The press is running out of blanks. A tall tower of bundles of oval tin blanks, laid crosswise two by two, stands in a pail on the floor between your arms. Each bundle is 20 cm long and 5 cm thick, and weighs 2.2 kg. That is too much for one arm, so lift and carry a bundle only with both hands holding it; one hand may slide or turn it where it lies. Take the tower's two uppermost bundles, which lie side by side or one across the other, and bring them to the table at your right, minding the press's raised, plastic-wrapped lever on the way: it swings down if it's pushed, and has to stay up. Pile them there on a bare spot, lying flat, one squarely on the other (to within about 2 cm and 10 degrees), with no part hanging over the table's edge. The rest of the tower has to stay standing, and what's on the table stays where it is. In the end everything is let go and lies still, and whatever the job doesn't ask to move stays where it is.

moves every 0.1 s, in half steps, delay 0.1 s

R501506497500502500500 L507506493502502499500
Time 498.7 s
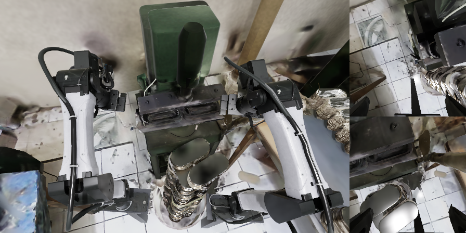C557 R552631347503587550600501492092 L440635353504590544600500491092

R500512493498506501500 L516510485503506498500
R502524485497512502500 L536516470508512495500
R502532480497520502500 L554520459515520493500
R503522482499518503500 L552514462512518493500
R505522482501522502500 L555516460514520491500
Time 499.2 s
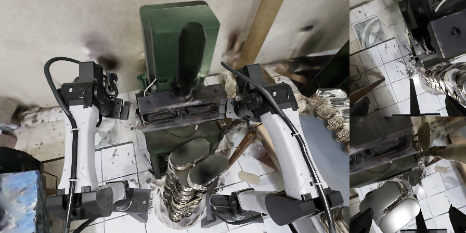C557 R552637344504589545599503485092 L446641346509588547599499484092

R506526480501524502500 L559524463512520490500
R507534474498526501500 L567532453511522488500
R508522483500522500500 L550518466510516489500
R508522486501522502500 L550518466510516489500
R508526483501524502500 L556522462512518490500
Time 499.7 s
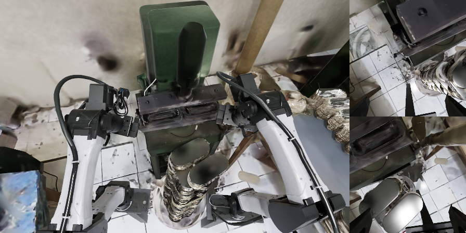C557 R552642340508591541597503474092 L455645338518583552596497472092

R508534476498526501500 L566532451510522489500
R506522484500520500500 L544518465508512490500
R506522484503522501500 L539520468509510492500
R507526481501524502500 L547524466509512492500
R507534477500526500500 L554532451512516493500
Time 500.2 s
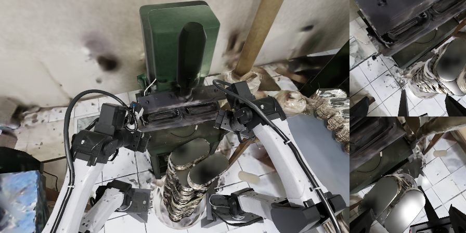C557 R552650336512593536592504461092 L469652328534578553588493453092

R508522486502520499500 L533520470508506495500
R508524486502522499500 L528522473508502495500
R509528485500524500500 L535526473512504493500
R509538480498526501500 L546534461514508491500
R507526489500520500500 L525520479510498494500
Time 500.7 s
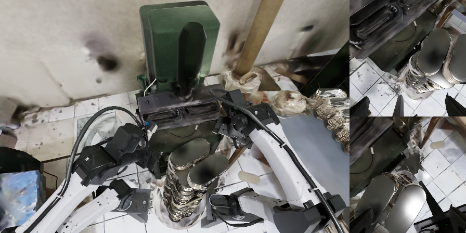C557 R553657332515594530586503449092 L480660318546574550579492439092

R508528490502520499500 L523522488512494493500
R509534492503524501500 L533528489515500490500
R510544486498526501500 L544540477517508489500
R508530490500520500500 L524526489512500493500
R508530495500522500500 L523528492514498491500
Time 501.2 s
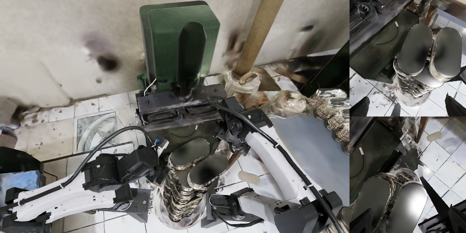C557 R553664330517595526579503438092 L489667312554568550573492432092

R510538496500524500500 L537532491516504488500
R510550494497526499500 L547546480517512489500
R510536494497520499500 L527532490513506494500
R510538494496522500500 L527532490514506496500
R510544496496524500500 L540536484515510493500
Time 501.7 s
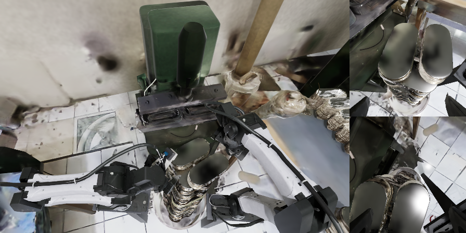C557 R553671329518596522571503429092 L498675308564560549565492425092

R512554493493526500500 L544548479516514495500
R512542493494522502500 L527542487514510500500
R510536494496522500500 L522536491514508503500
R507532496497520502500 L524528489514510500500
R508532495496518500500 L522530491514510503500
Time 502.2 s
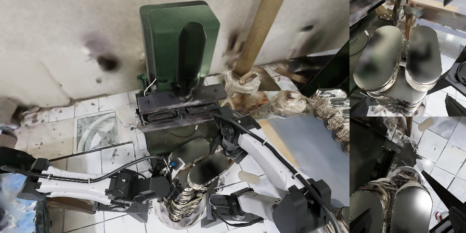C557 R554678329520597517562501422092 L506682304571554546559492419092

R508528495496516500500 L516528492514508503500
R507524496496512500500 L513522494512508504500
R507522496497512502500 L510518496511506502500
R507520496498510501500 L510514496511506502500
R507520496497510499500 L508514495509506504500
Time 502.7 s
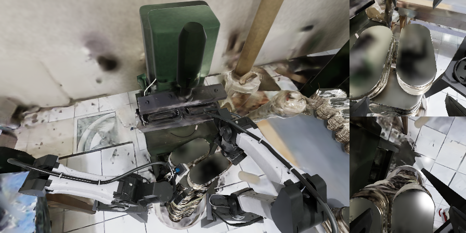C557 R555682329520597515557501418092 L510686302574551544554494416092

R506518494497508499500 L508514495509504504500
R507518496497508499500 L508512495508504502500
R505516497497508499500 L505510497508504502500
R505512497497506499500 L501506502507502503500
R505510497 L499502503507502503500
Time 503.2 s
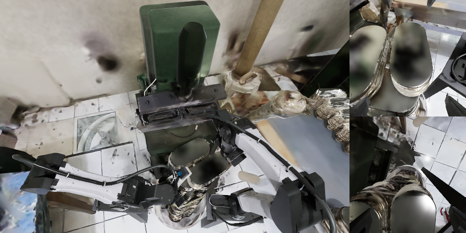C557 R555684328520597513555500416092 L511689301575551543552496415092

R505508497 L499500503506500501500
R505508497
R505508497
R505506497
R503504498
